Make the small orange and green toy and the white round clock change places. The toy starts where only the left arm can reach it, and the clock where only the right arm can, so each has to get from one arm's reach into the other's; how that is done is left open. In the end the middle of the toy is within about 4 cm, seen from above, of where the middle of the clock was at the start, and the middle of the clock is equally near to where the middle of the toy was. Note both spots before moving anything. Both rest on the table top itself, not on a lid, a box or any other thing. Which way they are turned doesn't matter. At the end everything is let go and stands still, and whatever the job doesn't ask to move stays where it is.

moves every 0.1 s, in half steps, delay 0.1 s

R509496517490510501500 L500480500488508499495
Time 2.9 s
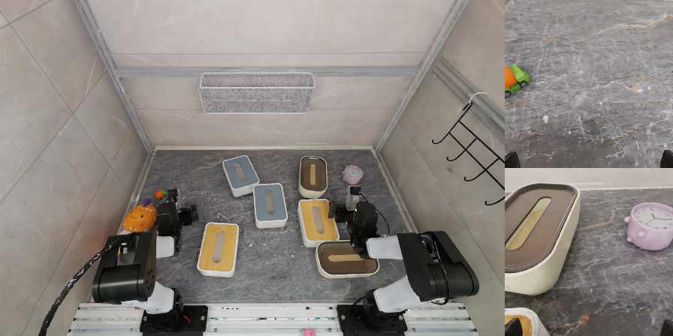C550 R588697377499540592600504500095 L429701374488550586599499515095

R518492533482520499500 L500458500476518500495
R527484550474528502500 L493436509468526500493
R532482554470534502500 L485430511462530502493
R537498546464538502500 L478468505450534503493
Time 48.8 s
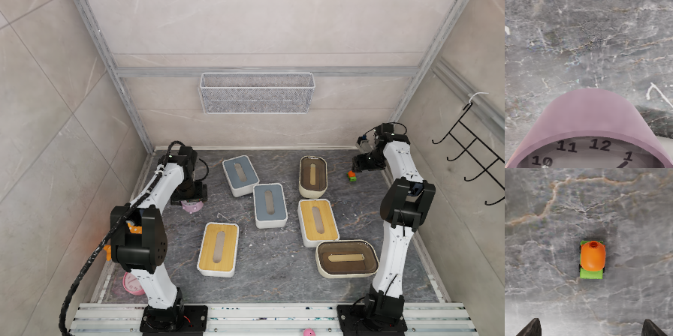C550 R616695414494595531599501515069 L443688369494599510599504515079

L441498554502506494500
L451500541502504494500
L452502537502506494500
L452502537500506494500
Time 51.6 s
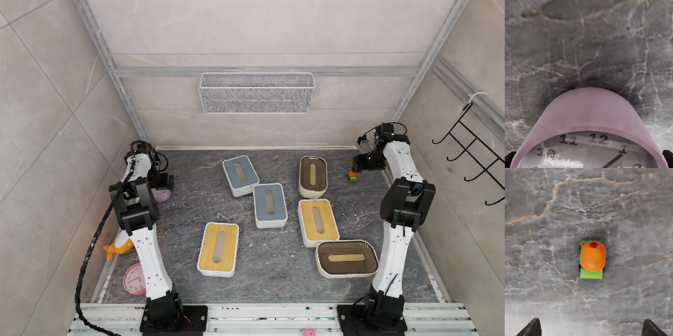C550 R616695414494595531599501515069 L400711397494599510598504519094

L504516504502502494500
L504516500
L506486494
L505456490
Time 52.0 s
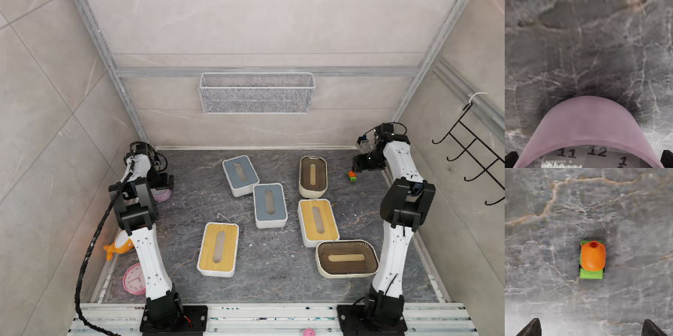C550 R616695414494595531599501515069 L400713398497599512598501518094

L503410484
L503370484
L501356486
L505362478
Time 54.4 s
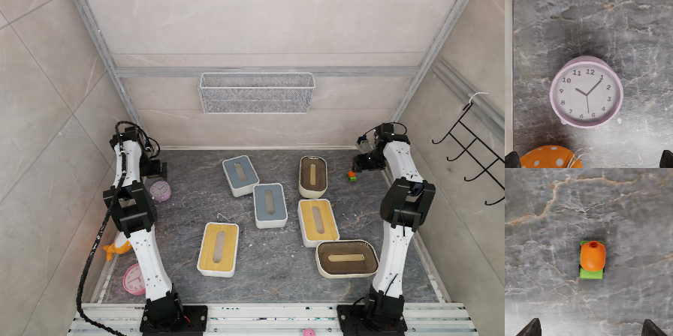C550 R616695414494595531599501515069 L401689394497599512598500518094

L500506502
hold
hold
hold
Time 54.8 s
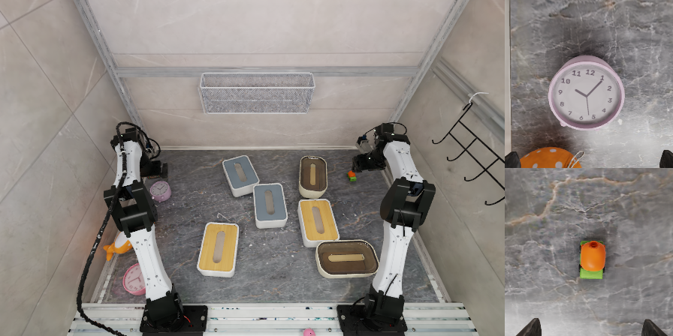C550 R616695414494595531599501515069 L401690394498599511598500518094

hold
hold
hold
hold
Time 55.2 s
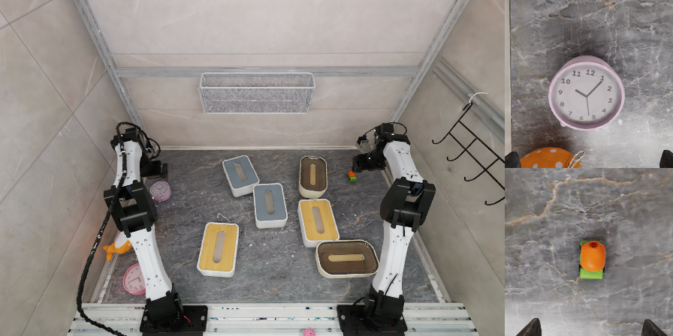C550 R616695414494595531599501515069 L401690394498599511598500518094

hold
hold
hold
hold
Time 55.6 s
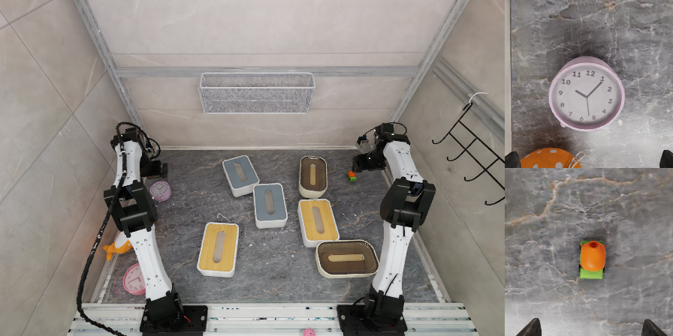C550 R616695414494595531599501515069 L401690394498599511598500518094

hold
hold
hold
hold
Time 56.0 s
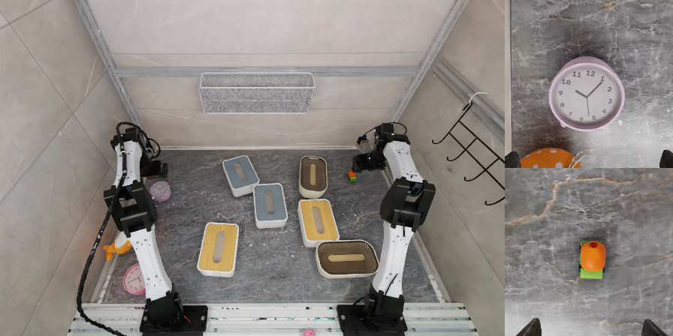C550 R616695414494595531599501515069 L401690394498599511598500518094

done
